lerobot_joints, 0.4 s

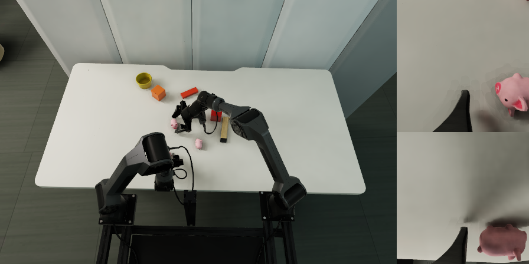R joints 35 150 -111 48 49 82, 385 97 19, -12 64 -76, -98 -18 0, 78. L joints -70 125 -23 -72 -52 -8, 217 149 21, 72 11 -68, 12 -99 -4, 79. Camera -189 25 1021, 47 -3 -88, -2 -100 2
{"right_j1.pos": 34.6, "right_j2.pos": 150.2, "right_j3.pos": -110.5, "right_j4.pos": 48.1, "right_j5.pos": 49.3, "right_j6.pos": 81.7, "right_grip.pos": 78, "left_j1.pos": -70.0, "left_j2.pos": 124.9, "left_j3.pos": -23.2, "left_j4.pos": -72.3, "left_j5.pos": -52.4, "left_j6.pos": -8.3, "left_grip.pos": 79}

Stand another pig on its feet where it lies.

{"right_j1.pos": 30.5, "right_j2.pos": 139.8, "right_j3.pos": -103.4, "right_j4.pos": 43.5, "right_j5.pos": 52.1, "right_j6.pos": 84.3, "right_grip.pos": 78, "left_j1.pos": -66.7, "left_j2.pos": 127.3, "left_j3.pos": -24.4, "left_j4.pos": -67.3, "left_j5.pos": -53.7, "left_j6.pos": -11.2, "left_grip.pos": 68}
